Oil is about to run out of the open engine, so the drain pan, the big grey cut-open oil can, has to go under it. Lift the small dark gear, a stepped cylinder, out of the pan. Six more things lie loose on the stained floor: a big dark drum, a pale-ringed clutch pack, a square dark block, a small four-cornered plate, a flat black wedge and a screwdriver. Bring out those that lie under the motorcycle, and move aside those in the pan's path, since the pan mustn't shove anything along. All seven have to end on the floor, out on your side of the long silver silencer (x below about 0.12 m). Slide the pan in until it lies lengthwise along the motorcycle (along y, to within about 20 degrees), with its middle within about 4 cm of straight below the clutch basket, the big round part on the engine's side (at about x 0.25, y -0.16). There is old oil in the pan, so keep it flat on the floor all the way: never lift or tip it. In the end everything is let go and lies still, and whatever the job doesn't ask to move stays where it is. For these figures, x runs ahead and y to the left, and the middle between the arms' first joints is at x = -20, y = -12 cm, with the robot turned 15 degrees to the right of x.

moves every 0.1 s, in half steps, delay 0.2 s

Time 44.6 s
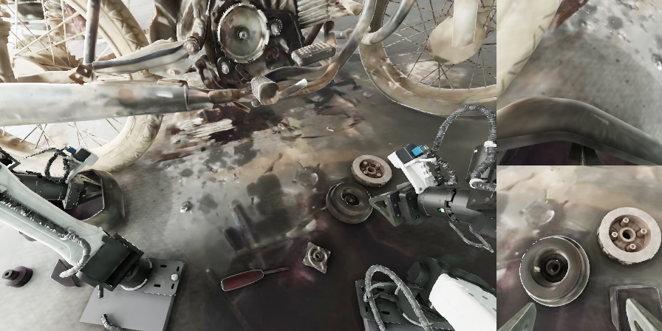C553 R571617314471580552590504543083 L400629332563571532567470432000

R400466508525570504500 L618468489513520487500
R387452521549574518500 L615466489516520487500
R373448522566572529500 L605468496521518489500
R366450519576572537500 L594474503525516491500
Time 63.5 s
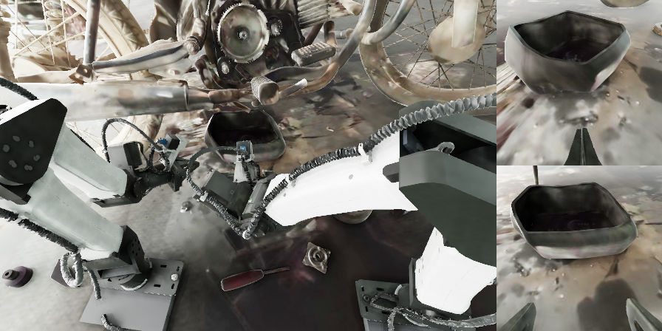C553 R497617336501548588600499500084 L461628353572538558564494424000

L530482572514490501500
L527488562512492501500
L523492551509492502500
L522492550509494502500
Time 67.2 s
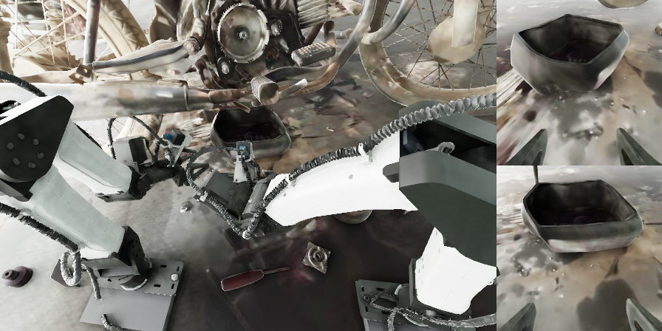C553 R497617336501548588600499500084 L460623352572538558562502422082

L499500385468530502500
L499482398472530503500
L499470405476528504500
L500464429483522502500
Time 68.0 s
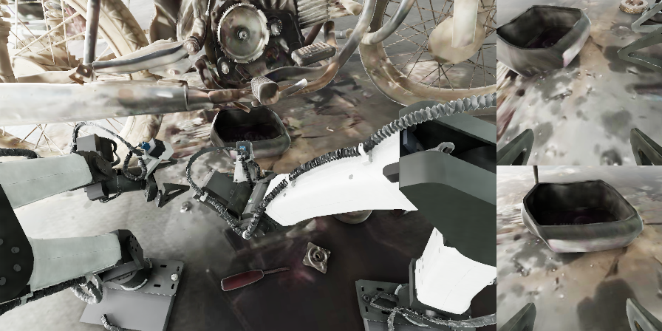C553 R497617336501548588600499500084 L453615335575551543547506412093

L506492482486502492500
L507492485486502492500
L507490488489500491500
L506492489489500491500
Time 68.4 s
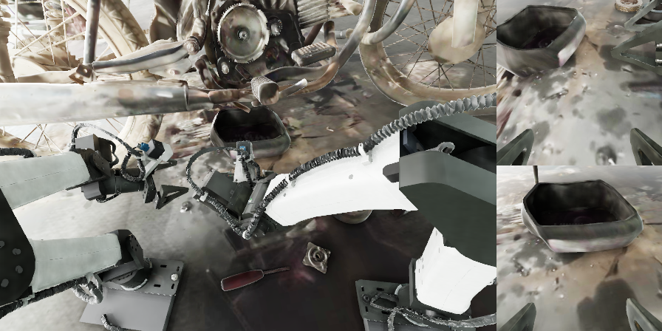C553 R497617336501548588600499500084 L454615334575551541546505411093

L506496489489500491500
L505498491492500494500
L505500494494500495500
L504502495
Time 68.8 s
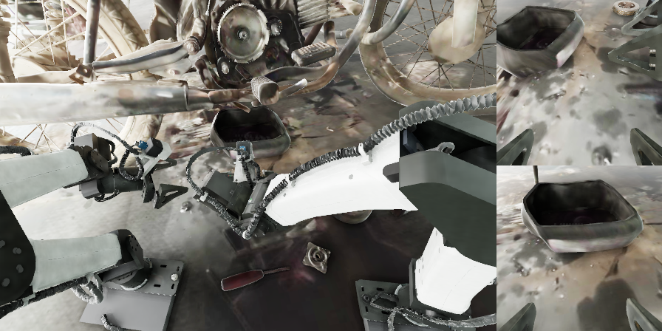C553 R497617336501548588600499500084 L454614333577550540546501411093

hold
hold
hold
hold
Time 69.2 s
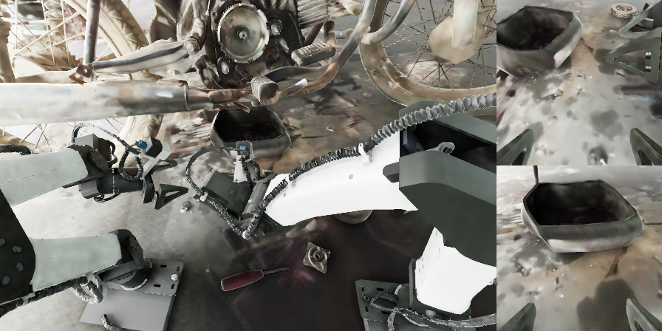C553 R497617336501548588600499500084 L454614332577550539546499411093

hold
hold
hold
hold
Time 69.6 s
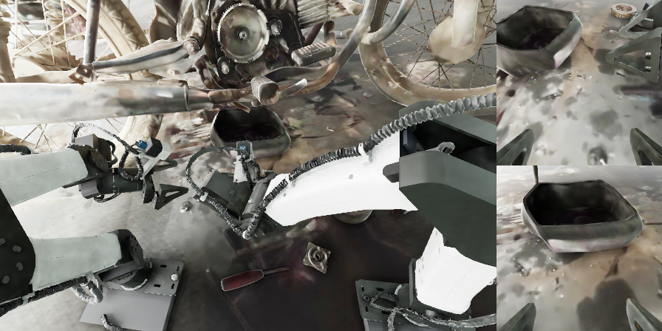C553 R497617336501548588600499500084 L454614332577550539546499411093

hold
hold
hold
hold
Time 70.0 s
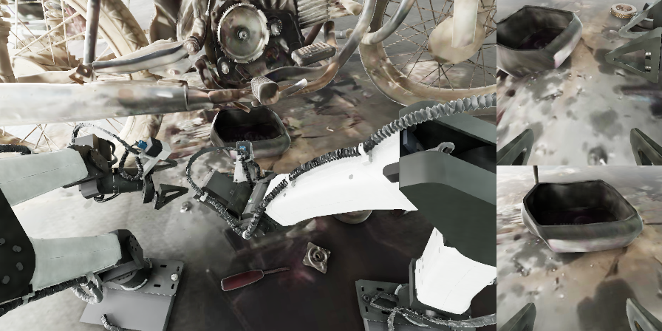C553 R497617336501548588600499500084 L454614332577550539546499411093

hold
hold
hold
hold
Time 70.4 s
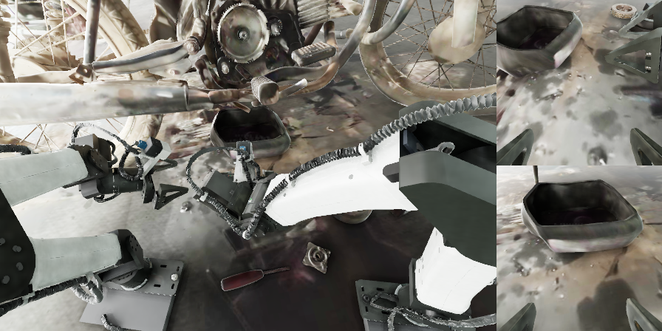C553 R497617336501548588600499500084 L454614332577550539546499411093

done
